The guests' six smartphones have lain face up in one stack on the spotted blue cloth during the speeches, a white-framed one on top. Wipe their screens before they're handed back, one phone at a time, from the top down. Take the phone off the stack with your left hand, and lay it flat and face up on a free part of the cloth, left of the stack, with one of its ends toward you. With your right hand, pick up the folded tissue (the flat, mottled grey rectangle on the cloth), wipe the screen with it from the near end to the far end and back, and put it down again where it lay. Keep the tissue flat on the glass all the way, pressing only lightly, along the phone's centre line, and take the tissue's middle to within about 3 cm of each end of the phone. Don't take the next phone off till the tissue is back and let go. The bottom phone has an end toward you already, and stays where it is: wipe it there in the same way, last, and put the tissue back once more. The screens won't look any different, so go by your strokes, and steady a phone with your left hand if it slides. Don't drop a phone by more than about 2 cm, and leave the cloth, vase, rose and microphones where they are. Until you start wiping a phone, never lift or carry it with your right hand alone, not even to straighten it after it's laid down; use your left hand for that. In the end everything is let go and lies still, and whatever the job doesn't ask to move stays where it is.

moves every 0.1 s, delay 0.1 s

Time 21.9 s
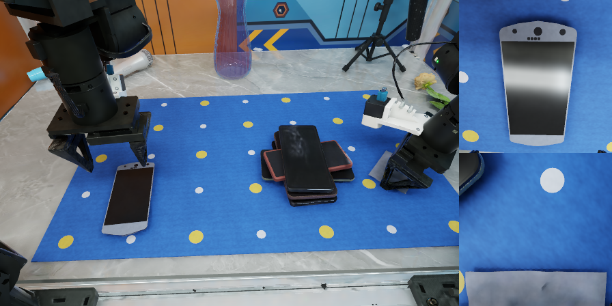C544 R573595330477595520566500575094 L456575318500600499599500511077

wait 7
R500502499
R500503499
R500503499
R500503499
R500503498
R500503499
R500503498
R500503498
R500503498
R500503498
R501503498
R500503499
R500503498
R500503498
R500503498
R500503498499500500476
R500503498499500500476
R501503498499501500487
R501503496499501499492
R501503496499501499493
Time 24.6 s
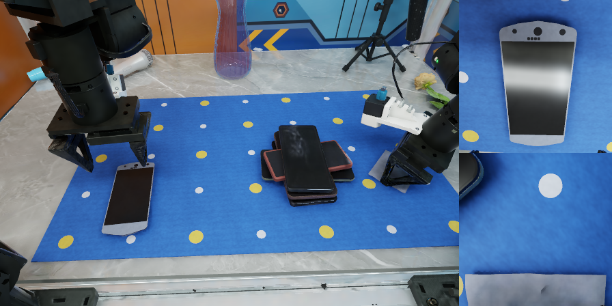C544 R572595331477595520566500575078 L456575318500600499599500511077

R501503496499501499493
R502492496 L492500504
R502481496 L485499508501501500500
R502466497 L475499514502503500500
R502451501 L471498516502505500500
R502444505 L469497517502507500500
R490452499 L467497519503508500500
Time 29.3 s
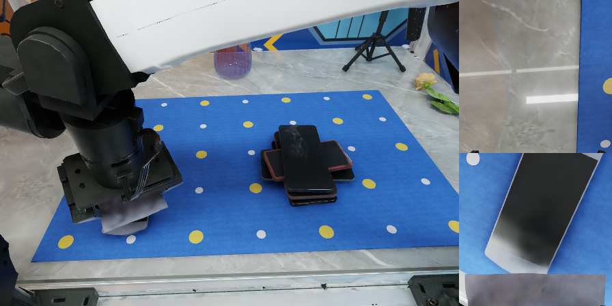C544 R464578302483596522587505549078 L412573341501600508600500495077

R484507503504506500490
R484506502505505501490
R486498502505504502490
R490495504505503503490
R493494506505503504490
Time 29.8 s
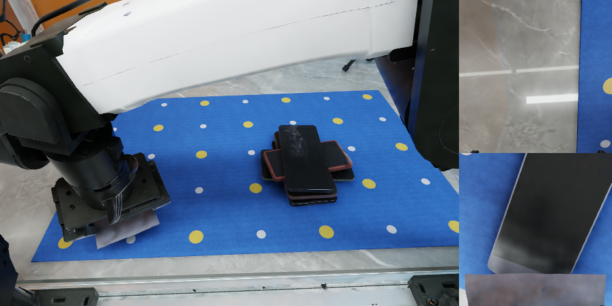C544 R460585301486597522589502546078 L412573341501600508600500495077

R495496507505503503490
R496499507505503503490
R496500507505503503490
R496501507505503502490
R496500507505502503490
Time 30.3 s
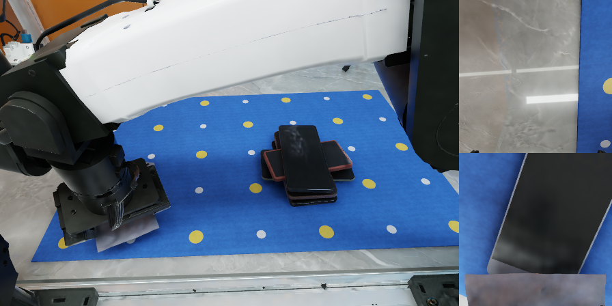C544 R460588301485597522589503546078 L412573341501600508600500495077

R495498507505502503490
R497497507505502502490
R495492507505502503490
R495492507505502503490
R496492506505502502490
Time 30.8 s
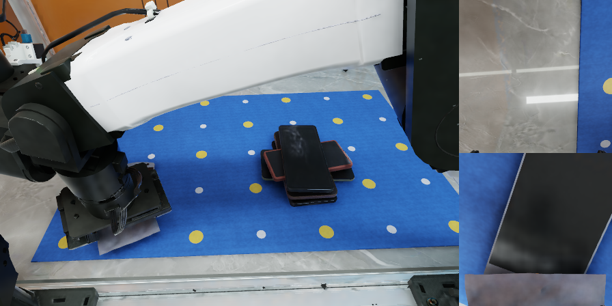C544 R459589301485596522589504546078 L412573341501600508600500495077

R497492506505502502490
R497493505505502502490
R497493504503502502490
R497494502
R498494500
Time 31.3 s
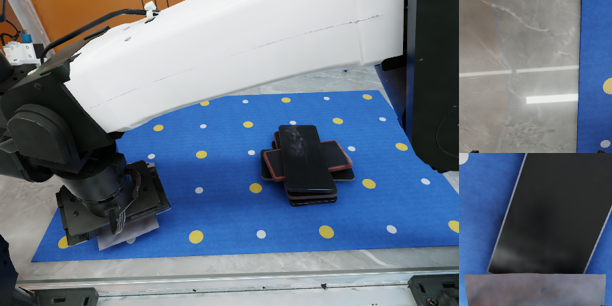C544 R459588303485595526590502544078 L412573341501600508600500495077

R498495500
R498495499
R498495499
R498495500
R498495500
R498495500
R499496500
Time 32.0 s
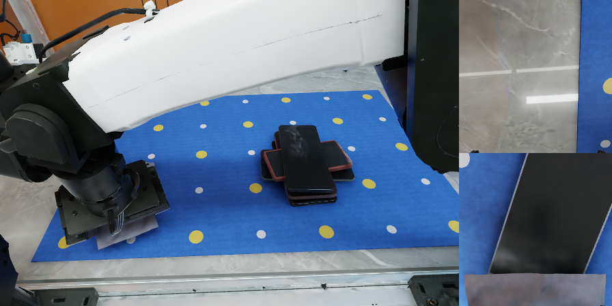C544 R459588303484595527590503544078 L412573341501600508600500495077

R500497500
R500498500
hold
R500498499
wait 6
R500504500
R499508500
R499512500
R499512500
R500516500
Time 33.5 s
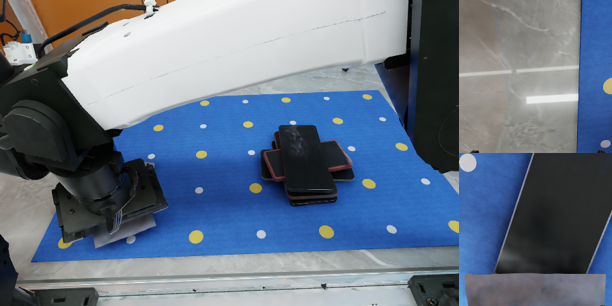C544 R458587303482595527590504544078 L412573341501600508600500495077

R502519499
R503522499
R503523499
R502521499
R502520499
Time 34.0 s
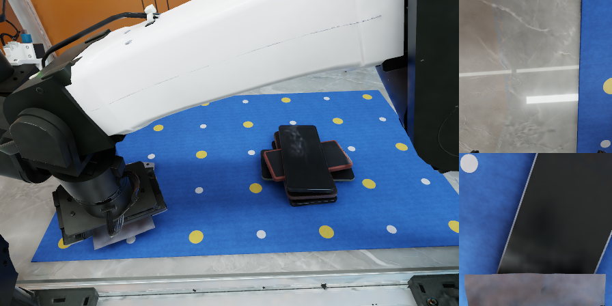C544 R457589303481594527590506544078 L412573341501600508600500495077

R503520499500500497490
R505520499500500496490
R505520499500500496490
R505519499500500496490
R504516499500500497490
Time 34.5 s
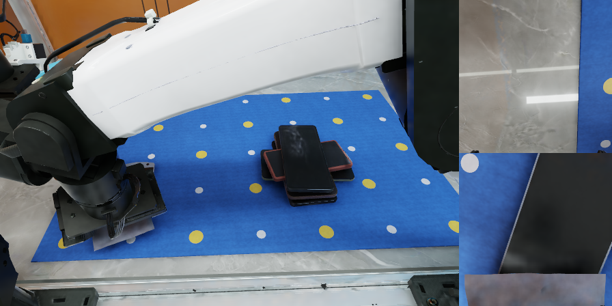C544 R457590303481595527590505544078 L412573341501600508600500495077

R503513500
R502507500
R500503501
R500503501
R500503501
R500503501
R500503501
R500503501
R500502501
R500502501
R500502500
R500502500
R500502500
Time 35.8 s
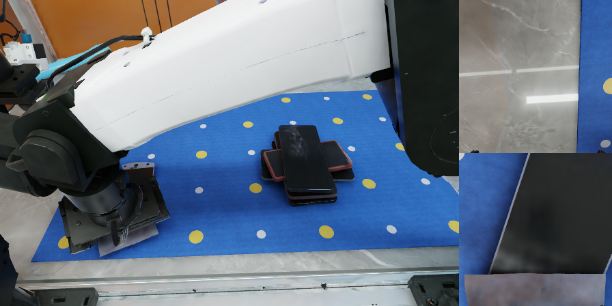C544 R458593302483595527590503544078 L412573341501600508600500495077

R500502500
R500502499
R499500513499501500490
R499498526499502500490
R498498532
R500499535
R503499531
R504499526
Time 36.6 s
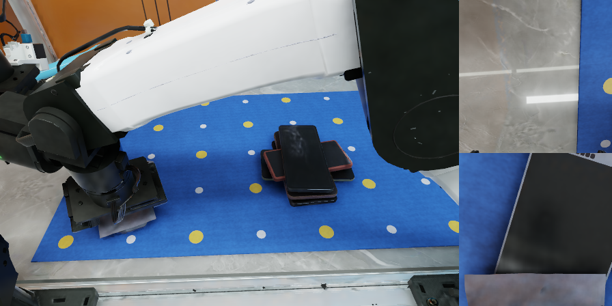C544 R456592311483595527591505541078 L412573341501600508600500495077

R504499525
R504499526
R504499527
R505499527
R505499526
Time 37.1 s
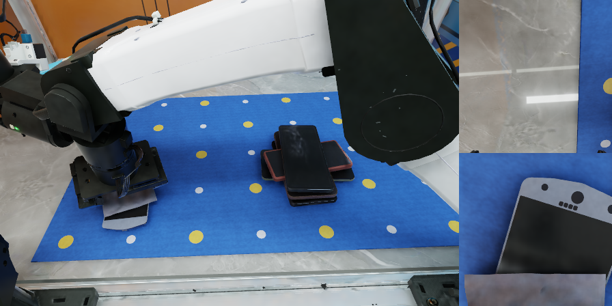C544 R455592320482594528591505541078 L412573341501600508600500495077

R506499526499499497490
R506499526499499497490
R507499525499499497490
R507499525499499497490
R507499525499499497490
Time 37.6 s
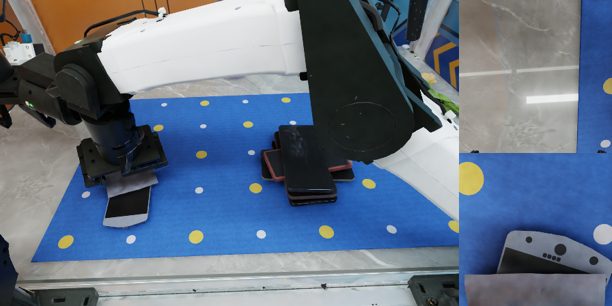C544 R453592329482594528591505541078 L412573341501600508600500495077

R507499525499499497490
R508499525499499497490
R508499517498499497490
R509499510498498497490
R508491490499497499490
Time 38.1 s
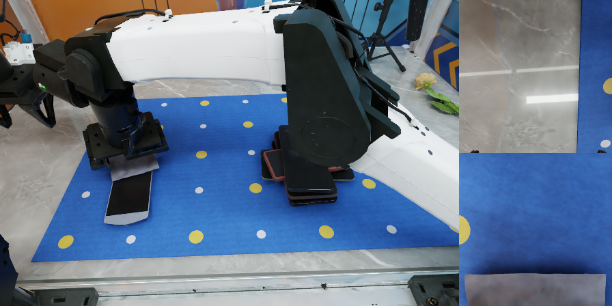C544 R453592337482594528591505541078 L412573341501600508600500495077

R505483475500496501490
R506483469500496501490
R504483468499497500490
R501483468
R502483468
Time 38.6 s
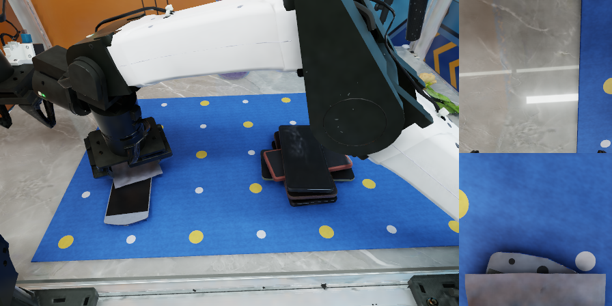C544 R455593331483594530590503543078 L412573341501600508600500495077

R503484467498499502490
R503484465497499502490
R502483465497499503490
R502483466497499503490
R502483466497500503490
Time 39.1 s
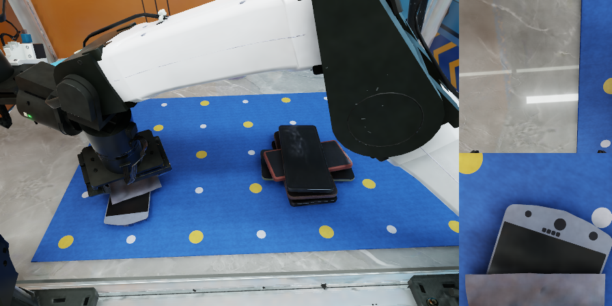C544 R456593323483594531590502544078 L412573341501600508600500495077

R502483466496500502490
R502484466496500502490
R503484465496500502490
R505484464496500502490
R505484464496499502490
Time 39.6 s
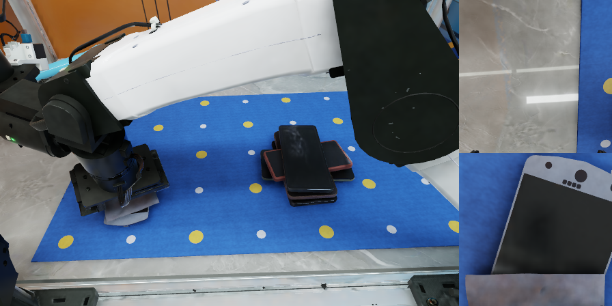C544 R456593315483593531590502544078 L412573341501600508600500495077

R505484465496499503490
R504484465495500503490
R504484465496500502490
R504484465496500502490
R505484472495500502490
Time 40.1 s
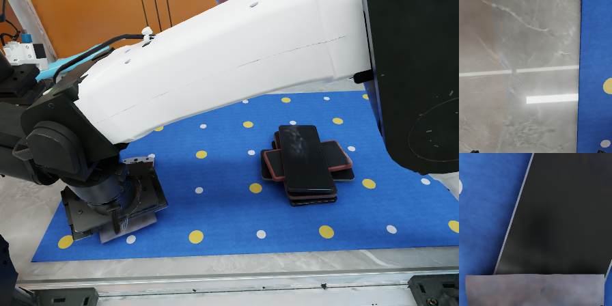C544 R456593306482593532590502544078 L412573341501600508600500495077

R505484479495500502490
R504473485495500502490
R505462487495500501490
R503445487495499501490
R502432490497499501490
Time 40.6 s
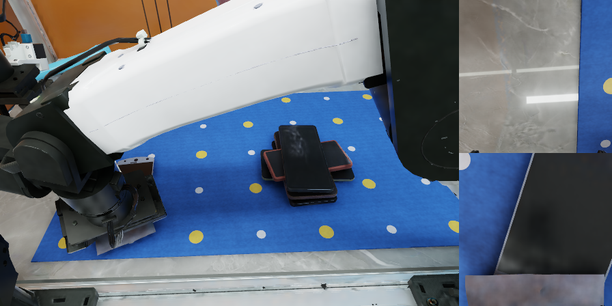C544 R457587302483595528590503544078 L412573341501600508600500495077

R502430493
R508439494499500499490
R513461493498500496490
R514478493498500495490
R514489493498500495490
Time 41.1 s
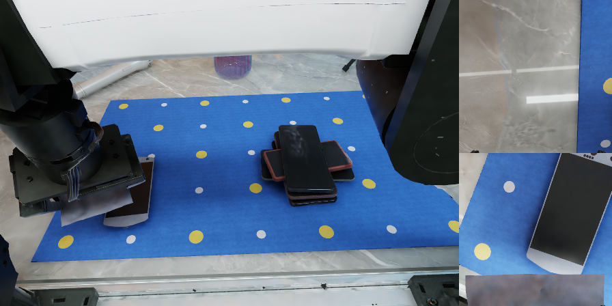C544 R455572302481594528590505544078 L412573341501600508600500495077

R511490494499499497490
R506485494
R504482495
R503482496
R501482498500500503490
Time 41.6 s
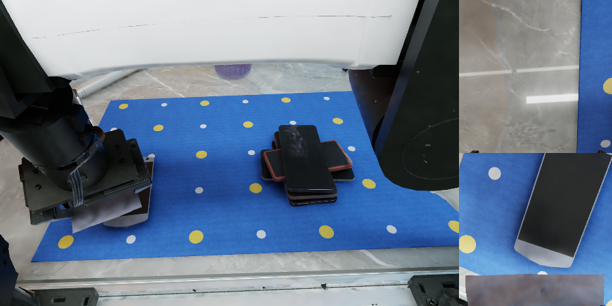C544 R457574301486595527590501544078 L412573341501600508600500495077

R500482499500500504490
R499484500500500504490
R499489500
R499497501
R500503501
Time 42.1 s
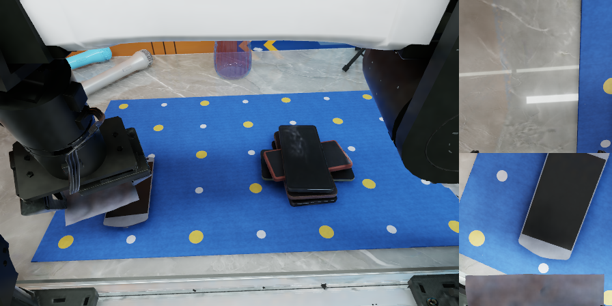C544 R457568300483595526590504544078 L412573341501600508600500495077

R500505501
R500505501
R500505501
R500505501
R500505501
R500505501
R500505500
R500504500
R508505502
R516505504500499499490
R529504506500497499490
R534491510501496503490
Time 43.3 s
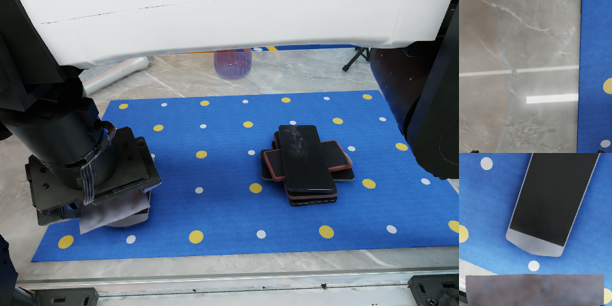C544 R464575300490596525589498545078 L412573341501600508600500495077

R530481513502496507490
R528480514502495508490 L505500499
R528486513502494507490 L509499499
R534493512501493505490 L513499498
R524493509501494505490 L512499498
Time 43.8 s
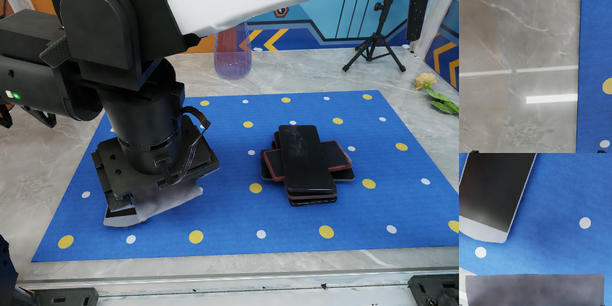C544 R480573305488596525588499548078 L413573342501600508600500495077

R524492509502494505490 L520498496
R525492509502493505490 L528498494500498499500
R536495510501493503490 L536498492
R526493510501495504490 L527499492
R526493510502494504490 L529500491499497498500
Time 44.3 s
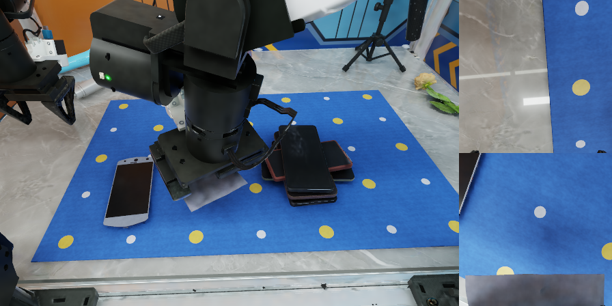C544 R494572309486596524586500552078 L423572342501600509600499492077

R528495509502493504490 L533500491499497498500
R538497509501493503490 L541499490499497498500
R527495509501494503490 L533499491499497498500
R526495508502493503490 L532499491499496498500
R528498508502493503490 L533499490499495498500
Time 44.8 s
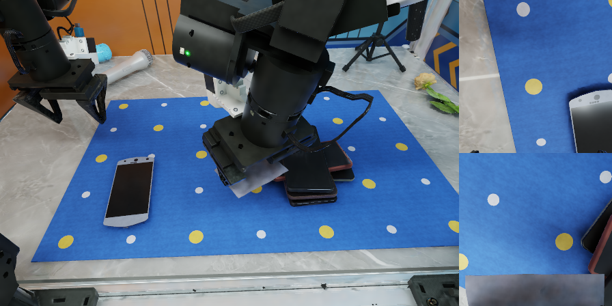C544 R506572313483596524583501556078 L436571341503600508600498492077

R539500508501492502490 L540498490499496498500
R529497508501494502490 L532498492500496498500
R527496507501493502490 L531497494500495498505
R529499506501492502490 L533496495501495498505
R539502507501492501490 L540495496501496498500
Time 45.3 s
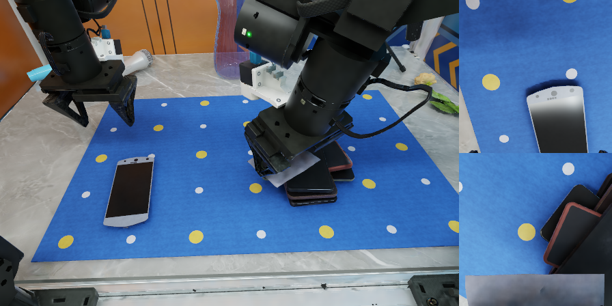C544 R520572316483596522581501559078 L450571338505600507600496493081

R530500506501493502490 L532496498501497498500
R528499505501491502490 L532497499500496498500
R531501505501491501490 L534499498499496498500
R539502506501491500490 L542499497499496498500
R529501504501492500490 L533500496499497499500
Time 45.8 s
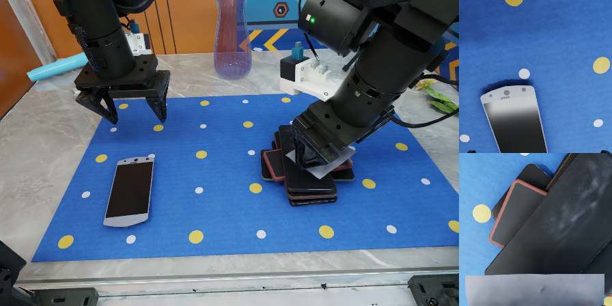C544 R536573321481596523579501561078 L465569337507599509599493492081

R529502502500490500490 L531500497499496499500
R532504502500490500490 L533500497499496499500
R540504503499490500490 L540499497500496498500
R529502500500490500490 L532500496500497499500
R527502500500489501490 L532500497500496499505
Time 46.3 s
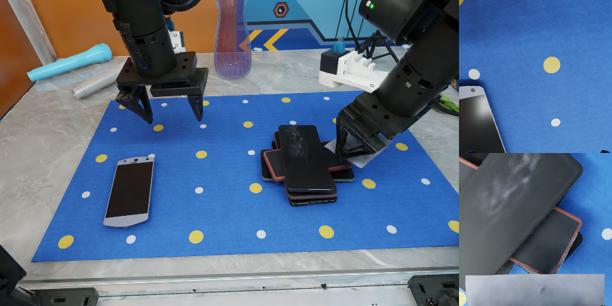C544 R551573326482596523578499563078 L480568336509599508599491492081

R530504499500488501490 L534500499500496499505
R539505502499489501490 L541500499500497499500
R527504499500489501490 L532501497
R523507499500487501490 L531501496
R525510499499487501490 L533500496499497500500
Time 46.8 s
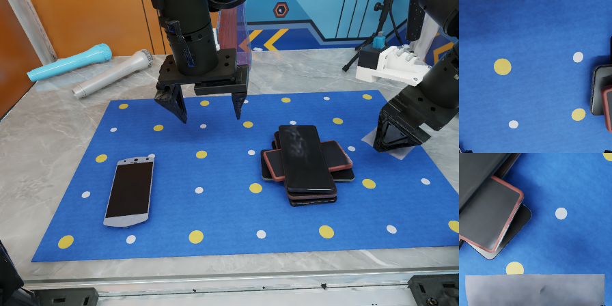C544 R564573329481596523573499568078 L493567335512599509599489492086

R534514502499489501490 L540500496500497500500
R522512499499490501490 L529502495
R507523497500490502490 L528503495499497501500
R496533496501491503490 L530502496499497501500
R496541498500494503490 L536501498
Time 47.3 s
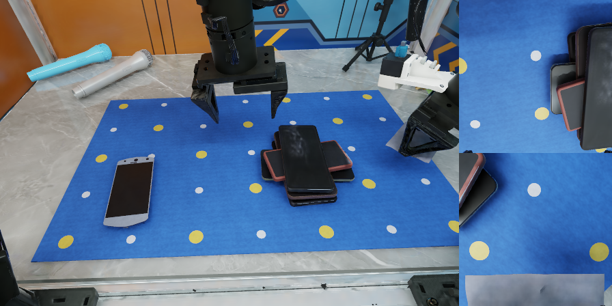C544 R574580329481596519569500572078 L507566335514599509599487494086

R497532502502496503490 L530503495
R497520507504497502490 L523504494499498501505
R496513508505497502490 L517504496499497502505
R496512505504498502490 L516504497
R496512502503498502490 L516505497
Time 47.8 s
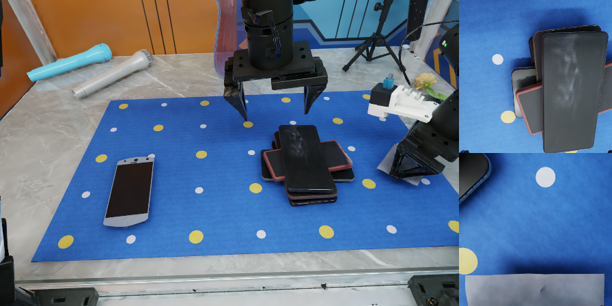C544 R574590330480596518568500574078 L519565334516598509599485494090

R496511500502498503490 L512506496
R496509500501498503490 L509506497500499502500
R496508500501498503490 L508505498
R496508499501498502490 L508505498
R496508498 L510505499
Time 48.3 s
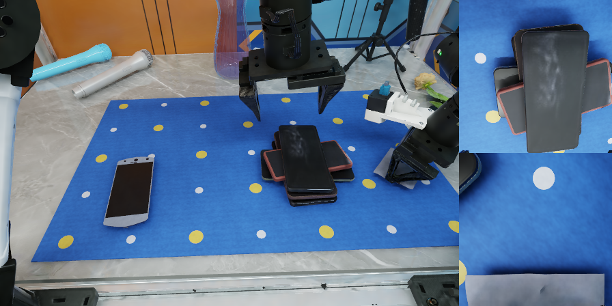C544 R574593330480596519567499574078 L523564334516598509599484494090

R496508498 L509506498
R496506498 L505507498
R497504498 L502507498
R497503497 L500507499
R497503496 L500506499
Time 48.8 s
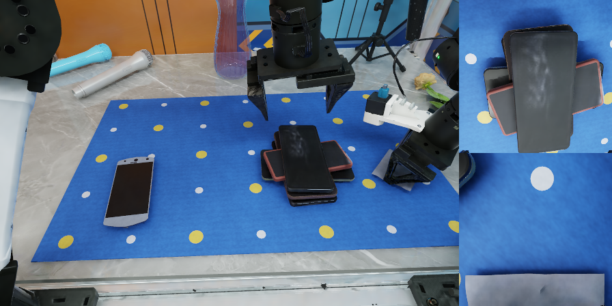C544 R574594331480596520567499574078 L525564333516598509599484495090

R496503496 L501506499
R496502497 L501506499
R497501499 L501506499
L501504500
hold
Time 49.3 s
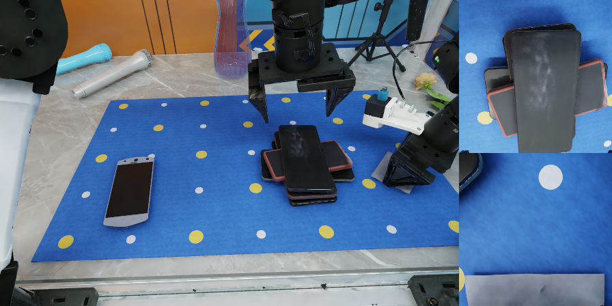C544 R573595330478596520566500575078 L525566333514599509599486495090

hold
hold
hold
R500500499500501500517
R500500499500501500517
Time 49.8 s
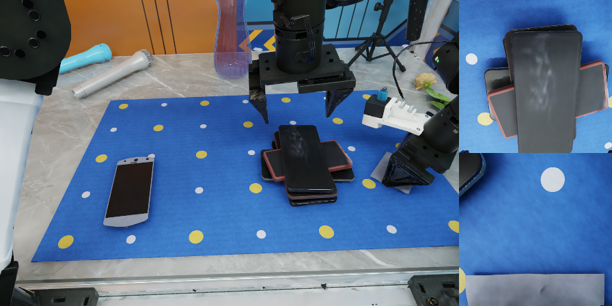C544 R573595330478595520566500575082 L525566333514599509599486495090

R501499499500501500512
R501499501
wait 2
R500489501 L509499497499498499500
R501479501 L519499495499496499500
R501466502 L518499495499496499500
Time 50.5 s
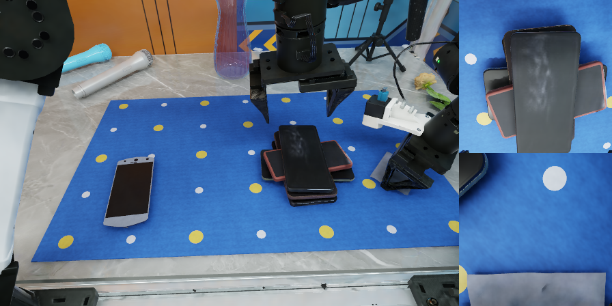C544 R573594329478595520566500575093 L528565334515598509599485496090

R502460503 L509501495
R502466501 L499502497
R505474496495502499500 L497500499
R508481494492504497500 L498500500
R508486496493504497500
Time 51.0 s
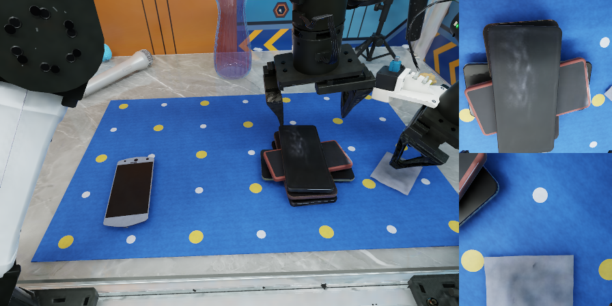C544 R573581330478595520567499574093 L531566332515599509599485498090

R511489497491507494500
R513492497489509492500
R514493498489509491500
R514493498491509491500
R513495497491508492500
